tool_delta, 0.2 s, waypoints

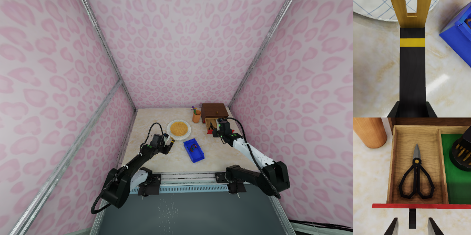R 329 736 467, 0 72 70, 100 0 0, 31. L -72 806 343, 51 79 35, 83 -35 -43, 24. Camera 887, 0 77 64, 100 1 0

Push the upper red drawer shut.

R491495507501517502501 L538530497474509521489
